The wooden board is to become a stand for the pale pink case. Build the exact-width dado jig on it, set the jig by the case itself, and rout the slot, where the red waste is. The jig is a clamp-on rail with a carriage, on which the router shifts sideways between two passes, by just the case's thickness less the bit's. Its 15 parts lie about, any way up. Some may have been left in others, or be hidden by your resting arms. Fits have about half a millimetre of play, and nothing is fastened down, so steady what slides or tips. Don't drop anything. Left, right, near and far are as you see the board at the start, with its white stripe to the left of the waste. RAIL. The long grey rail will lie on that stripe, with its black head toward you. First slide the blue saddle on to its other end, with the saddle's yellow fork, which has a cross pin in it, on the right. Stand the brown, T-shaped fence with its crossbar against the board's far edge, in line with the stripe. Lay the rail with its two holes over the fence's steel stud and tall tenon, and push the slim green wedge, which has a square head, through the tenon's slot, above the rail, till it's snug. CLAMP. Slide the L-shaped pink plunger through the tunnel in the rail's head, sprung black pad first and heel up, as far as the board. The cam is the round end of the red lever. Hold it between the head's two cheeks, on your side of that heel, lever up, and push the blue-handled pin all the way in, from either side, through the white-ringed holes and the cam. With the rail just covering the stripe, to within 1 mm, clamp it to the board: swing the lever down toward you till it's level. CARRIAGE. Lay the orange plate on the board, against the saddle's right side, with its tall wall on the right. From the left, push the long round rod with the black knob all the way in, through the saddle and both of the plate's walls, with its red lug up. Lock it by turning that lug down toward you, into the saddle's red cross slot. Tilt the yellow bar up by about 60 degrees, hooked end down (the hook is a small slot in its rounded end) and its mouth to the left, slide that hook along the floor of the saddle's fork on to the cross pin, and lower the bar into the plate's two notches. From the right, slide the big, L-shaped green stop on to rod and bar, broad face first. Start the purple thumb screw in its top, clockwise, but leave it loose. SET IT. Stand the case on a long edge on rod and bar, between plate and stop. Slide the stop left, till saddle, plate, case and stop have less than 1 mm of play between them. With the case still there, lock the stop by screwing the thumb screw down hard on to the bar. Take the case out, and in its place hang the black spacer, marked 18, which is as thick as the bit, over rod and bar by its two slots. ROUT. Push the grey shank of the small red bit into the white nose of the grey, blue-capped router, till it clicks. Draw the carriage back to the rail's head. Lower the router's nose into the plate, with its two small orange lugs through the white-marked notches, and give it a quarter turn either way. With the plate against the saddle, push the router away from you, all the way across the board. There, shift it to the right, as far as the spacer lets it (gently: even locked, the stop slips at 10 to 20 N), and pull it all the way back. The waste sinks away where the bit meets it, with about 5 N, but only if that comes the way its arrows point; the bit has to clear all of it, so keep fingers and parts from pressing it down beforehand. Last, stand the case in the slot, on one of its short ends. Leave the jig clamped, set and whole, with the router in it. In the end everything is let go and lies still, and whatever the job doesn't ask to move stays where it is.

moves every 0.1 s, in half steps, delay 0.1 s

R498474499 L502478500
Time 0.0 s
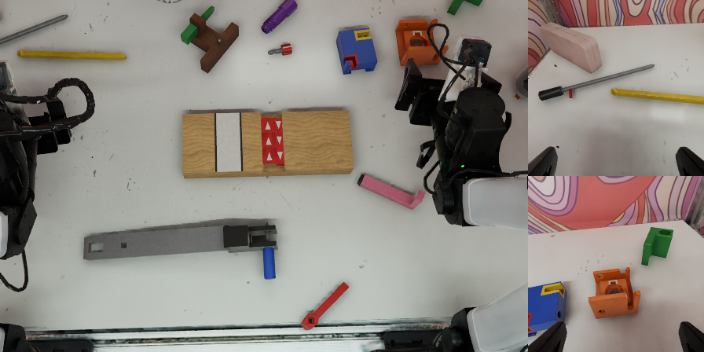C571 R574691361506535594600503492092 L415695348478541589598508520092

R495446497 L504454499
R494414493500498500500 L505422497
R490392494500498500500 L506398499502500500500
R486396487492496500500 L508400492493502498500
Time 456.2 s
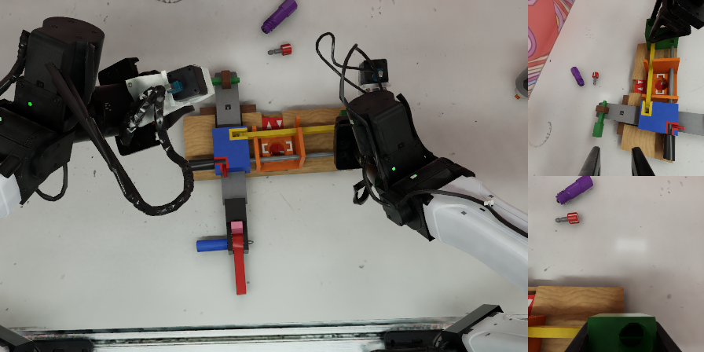C571 R540695340492572569599501511045 L482664333566561543529533410023

R485500498
R485500499
R489500499
R487500499
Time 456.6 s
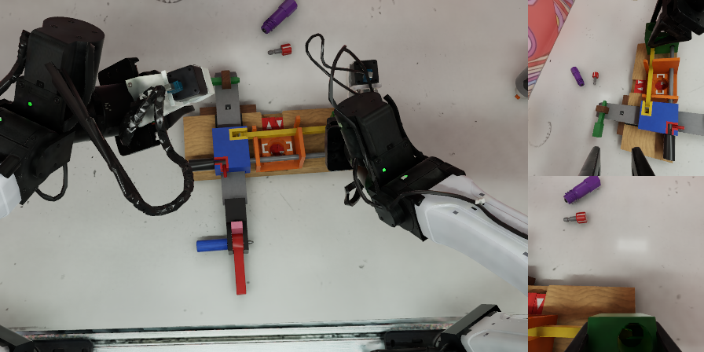C571 R537695340491572569599501511045 L482664333566561543529533410023

R487500499
R485500499
R492498500
R496498501
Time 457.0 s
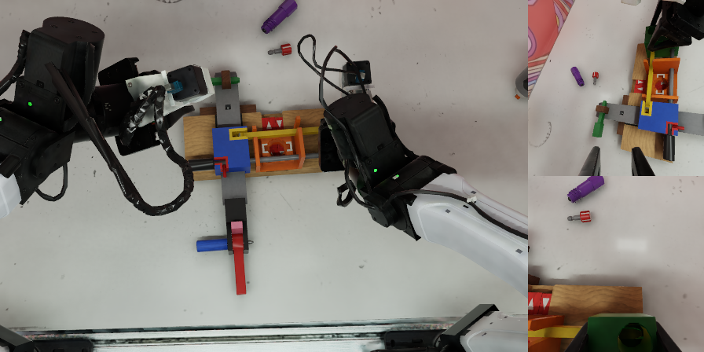C571 R535695339492572568599501511045 L482664333566561543529533410023

hold
hold
R498498500500500502515 L513516521496494499519
R498498500500500502515 L527530541491488498519
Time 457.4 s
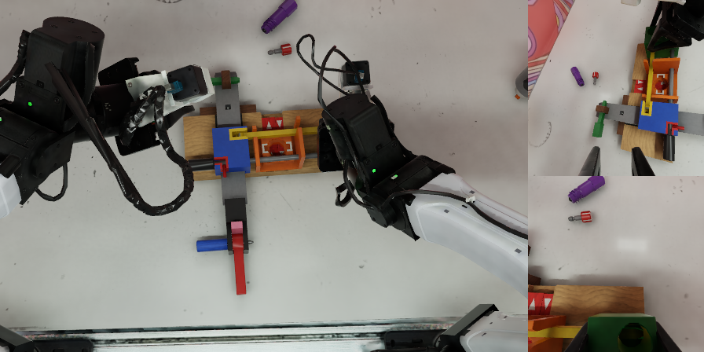C571 R535695339492572568599501510046 L482664333566561544529533410027

R500488490500500502514 L539548573484480496511
R503478479 L548550593482472494500
R505466464 L556546618484464492500
R509456454 L561546631485460489500
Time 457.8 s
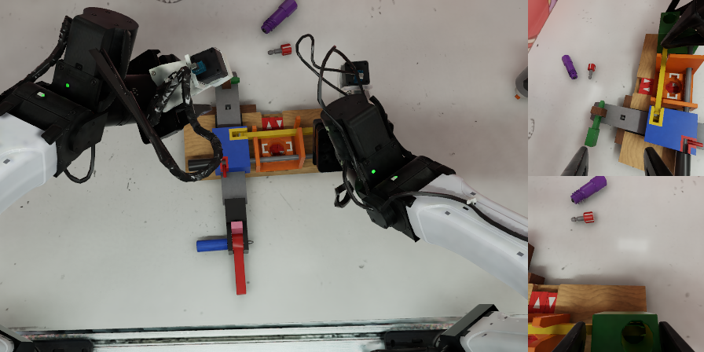C571 R534694338491572569599502511059 L487675342562567542536523410042

R512472464 L563554639483456488500
R513492476495502497500 L562560641483452488500
R513508486495502495500 L561564639482450486500
R512508489495502495500 L563564639482450486500
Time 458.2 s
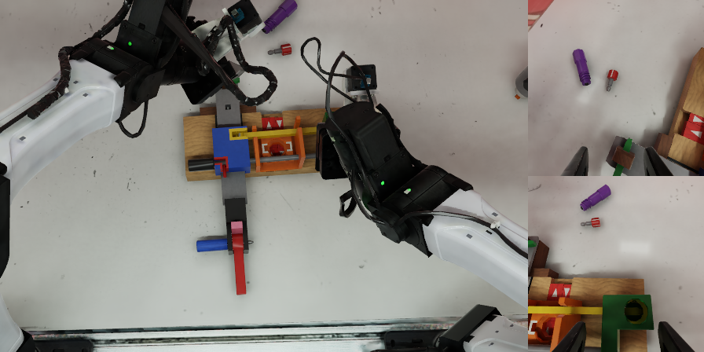C571 R534688334490571570599503511059 L497687362555570545553513416042

R508504492 L560566636482450486500
R506504492 L557570632481450488500
R505502495 L533552585484464492500
R501498498 L511536538485476498500
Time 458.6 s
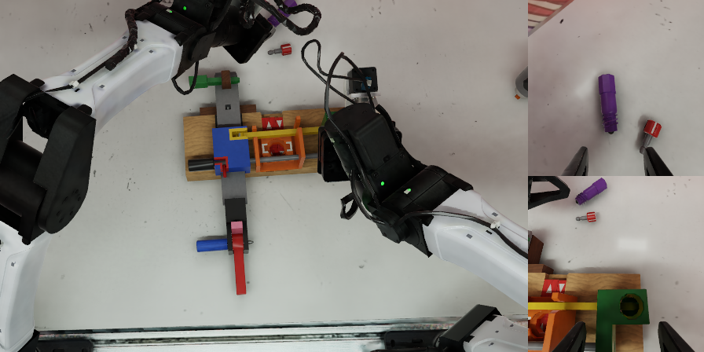C571 R535689334492572569599502510059 L508697384550569552570503429042

L492520502488486501500
L497506503494490501500
R500496500 L499504504496494501500
R500496500 L499504504
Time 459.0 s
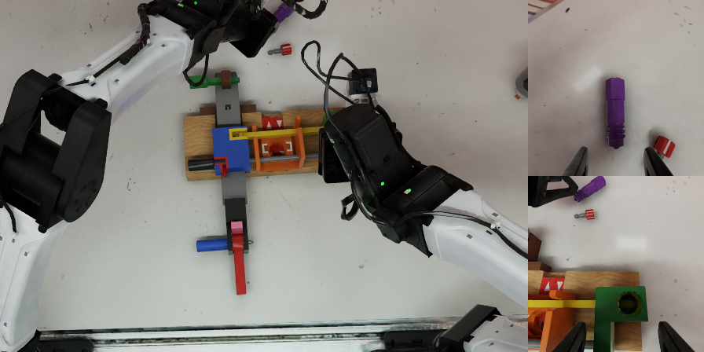C571 R536689333492573568599501510059 L508700386547571552575500433042

L501506504
L500512500
L500516498
L500514498
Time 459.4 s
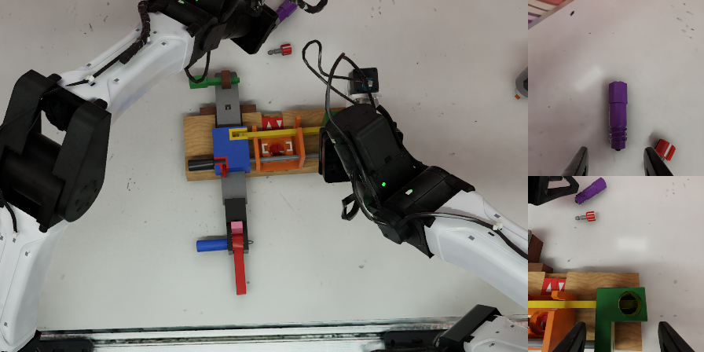C571 R536689333492572568599501510059 L508699387546571553576499435042

L500506500
hold
L500494502
L500492502
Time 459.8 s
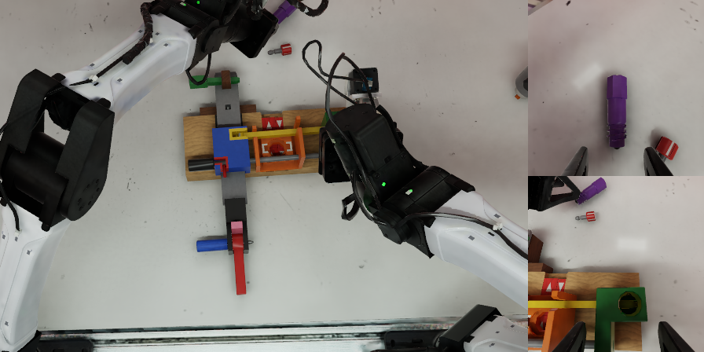C571 R536689333492572568599501510059 L508701386545573552576499435042

L509502510
L517512520504500499500
L523524525
L521536519
L518536514500500500500
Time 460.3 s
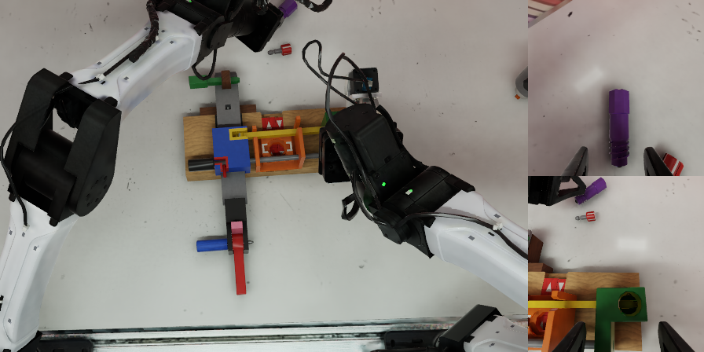C571 R536689333492572568599501510059 L510702390546571553576500435042

L511522510
L508514508
L509508512
L509510512
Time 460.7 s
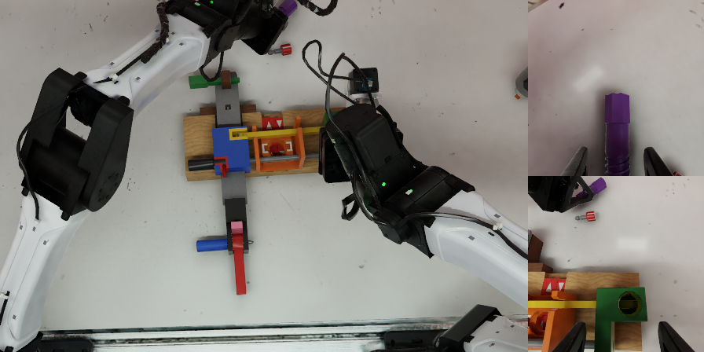C571 R536689333492572568599501510059 L512706391546571553576500435042

L509516510
L508522508
L510522506
L504518501
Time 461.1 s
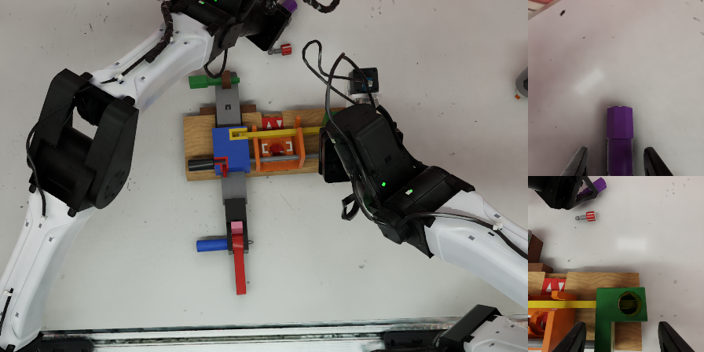C571 R536689333492572568599501510059 L514707394547570554576500435042

L501512498
L500508498
L500506498
L500508498
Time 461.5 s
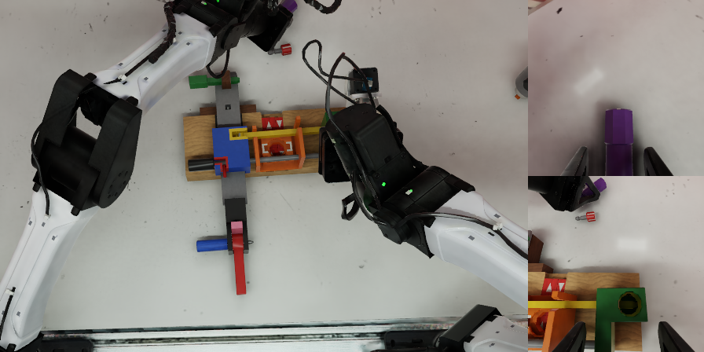C571 R536689333492572569599502510059 L514708394546570554576500435042

L500510498
L499510496
L500508498
L500504498
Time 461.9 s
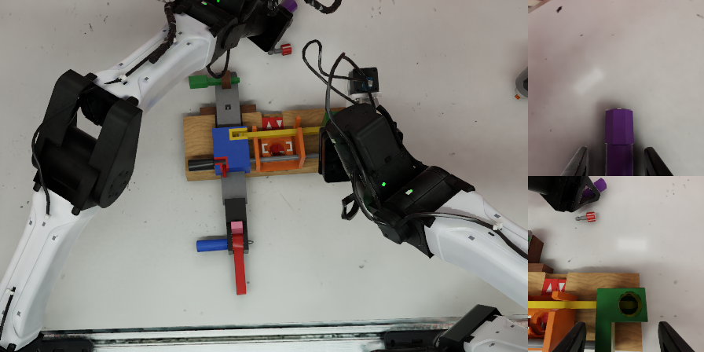C571 R536689333492572569599502510059 L514709394546571554576500435042

hold
hold
hold
L500500500500500500460
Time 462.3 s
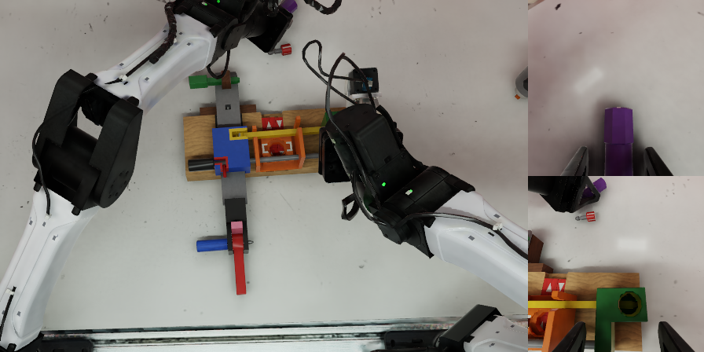C571 R536689333492572569599502510059 L514709394546571553576500435042

L500500500500500500460
L500500500500500500480
L500500500500500500482
L500500500500500500482
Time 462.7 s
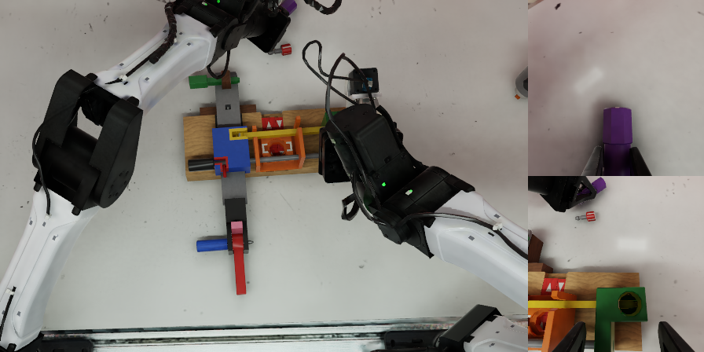C571 R536689333492572569599502510059 L514709394546571553576500435020

L500500500500500500482
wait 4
L500488500
L500474500
L497438497
L497400495
R501478504 L485352489509508496490
R501456506 L475308481517516492490
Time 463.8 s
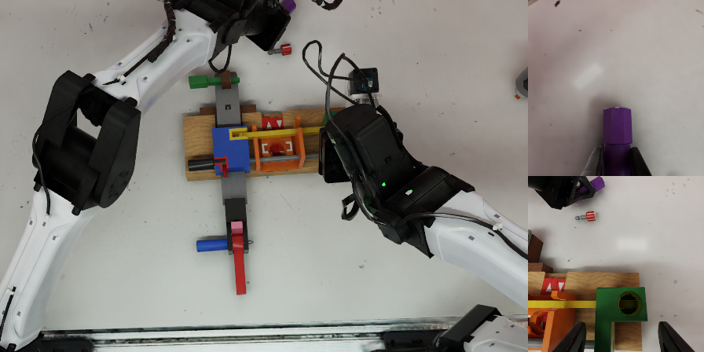C571 R536689333492572568599501510059 L513707393545574551576499435020

R494420518495496505500 L463276466535538485490
R485386532493490512500 L455268451551558481490
R473382548483474525500 L447300443567572479490
R467400551471458532500 L452330446581578478490
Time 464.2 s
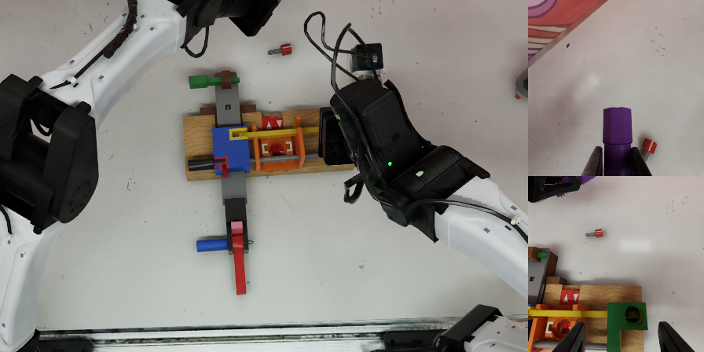C571 R534676338488571569599506512059 L508683386556566550565503424020

R457438550462444538484 L463366441592582481490
R441466545459432543484 L472382437600584482490
R429480538462424555491 L473402432605580482490
R421474538468420563500 L468416428609574483490
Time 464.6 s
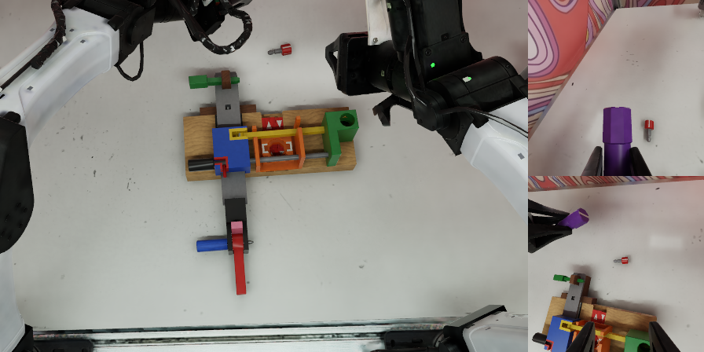C571 R531662351463574556593526527044 L499672378577547544537525410020

R412468544477418574500 L478420446587554485490
R407462550485418582500 L493420465565536488490
R391468551493426580500 L505416480547522489490
R380472550496434577500 L504426483535516491490
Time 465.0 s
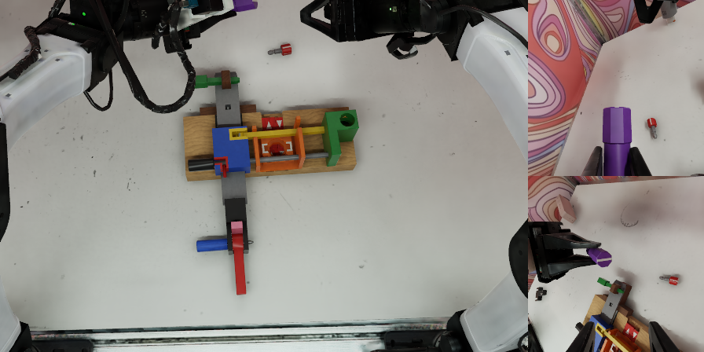C571 R520661364427561530567556548044 L496670372588530537519549415020

R410472526501452555500 L502438483525512494490
R444466506503468538500 L500446482519508495490
R473462490502480524500 L497454486515506494490
R488464493502488518500 L498472492509504496490
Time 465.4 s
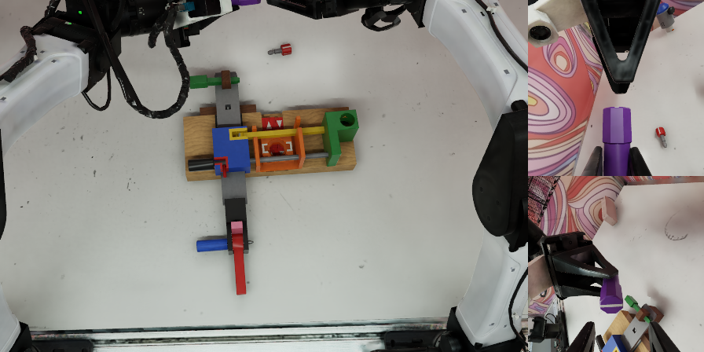C571 R509662370411543514543570557044 L497663370590524536516557420020

R493472496501490514500 L498494499
R493478496500492510500 L496512501
R496484499500494508500 L495514503494498501490
R498492500499496504500 L497512503
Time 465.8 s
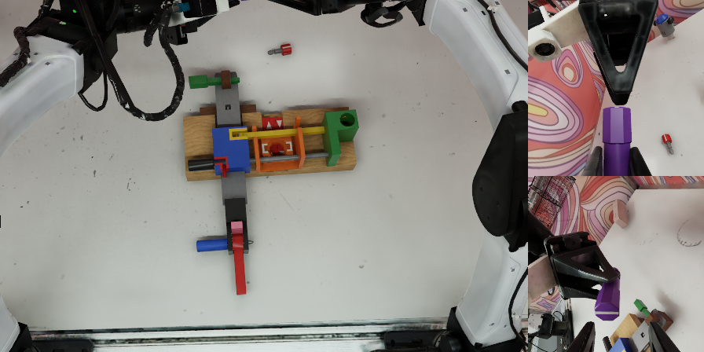C571 R507658369408538511537571560044 L497660369591521535516561422020

R500504500 L499510504
R502510500 L499510502
R502514500 L500510502
R502512500 L500510502
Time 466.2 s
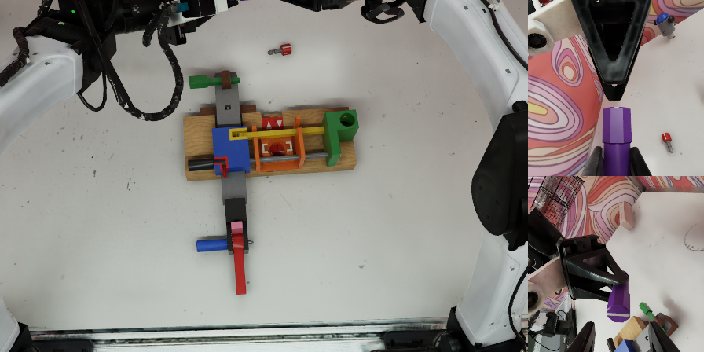C571 R507656369407536510534571561044 L496660370591521535516560422020

R502510500 L500510502
R502506500 L500508502
R502504500 L500508502
L500506502
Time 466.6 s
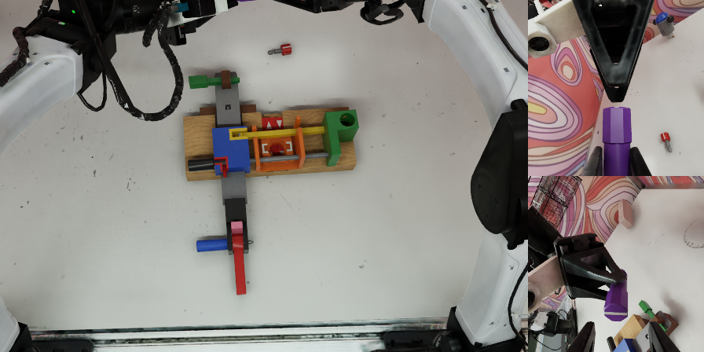C571 R507657369407536509534572560044 L496660369591522535516560421020

L501504504
L501504504
L501504504
L501502504
hold
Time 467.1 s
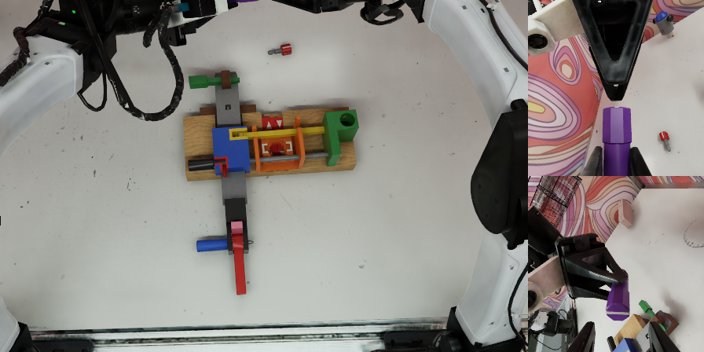C571 R507657369407536509534572560044 L496661370591522535516559421020

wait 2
L500496502
L500496500
L500496500
R488504501501502496500 L500496500
R474506502500502492500 L500496500
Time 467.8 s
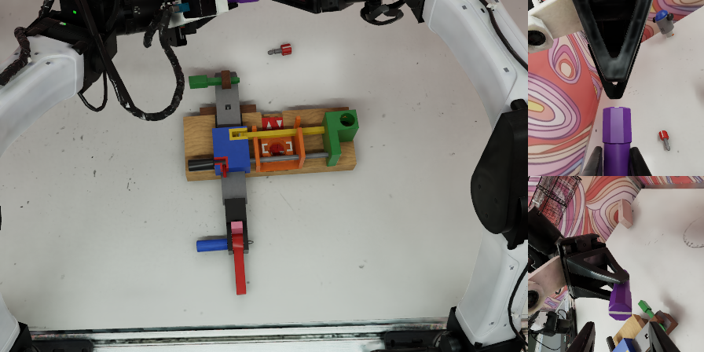C571 R507657369407537509535572560044 L496662370591523535516559421020

R468510504500504492500
R462508503
R468504506
R476502512
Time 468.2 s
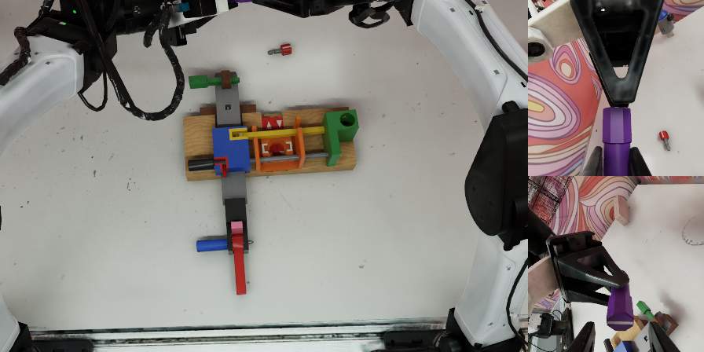C571 R503659368409540510538570560044 L496661370591523535516559421020

R479502513
R476500512
R474498511
R473498509
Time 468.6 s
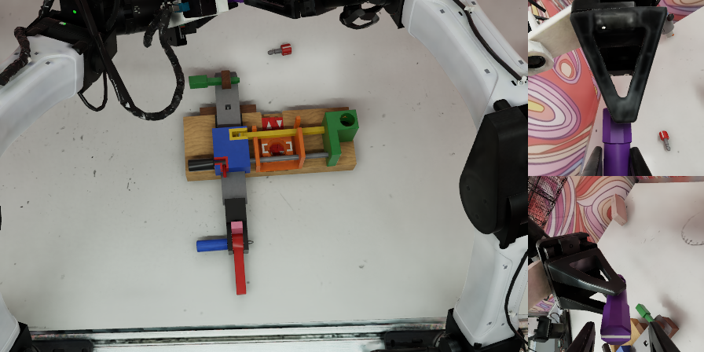C571 R501661369410541510539570559044 L496661370591523535516559421020

R480496509
R486492510
R490492509
R492492508
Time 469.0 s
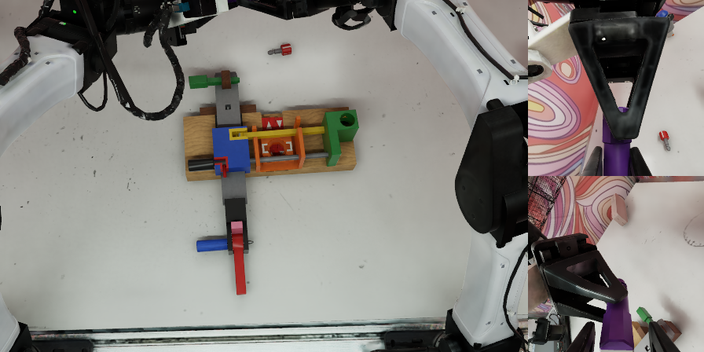C571 R499662369410541510539570559044 L496661370591523535516559421020

R492490508
R491492506
R493490506
R495490503
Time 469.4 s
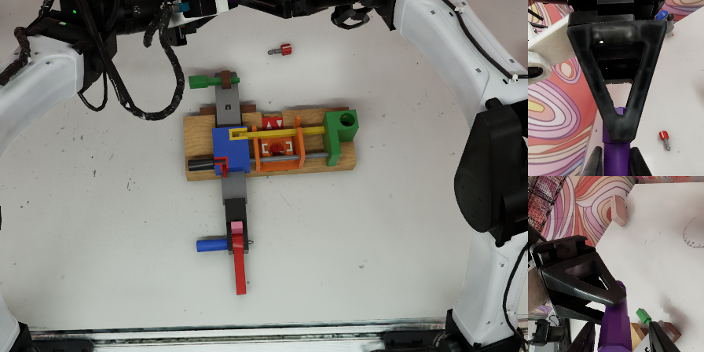C571 R498662370409541511539571559044 L496661370591523535516559421020

R497492503
R498496500
hold
hold
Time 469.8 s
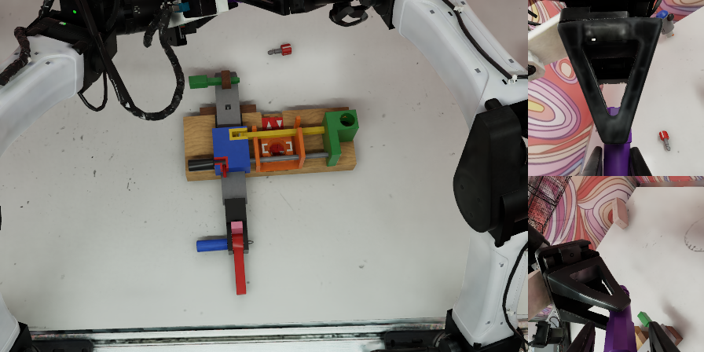C571 R498660370409540511539570560044 L496661370591523535516559421020

hold
R500502500500500500460
R500502500500500500460
R500502500500500500478
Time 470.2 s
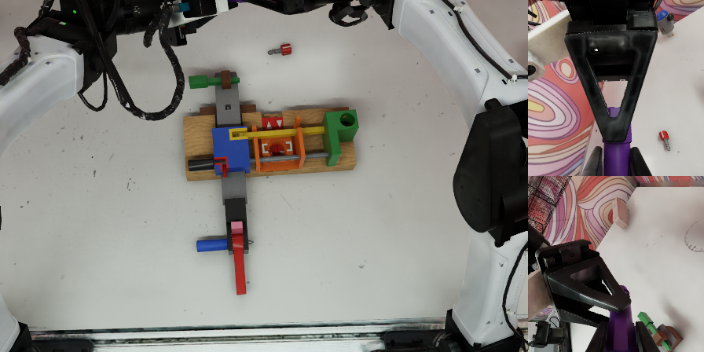C571 R498660370409540511538570560022 L496661370591523535516559421020

R500502500500500500480
R500502500500500500480
R502502500500500500480
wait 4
L500498500502500500517
L502498500502500501517
L484494494500500502514
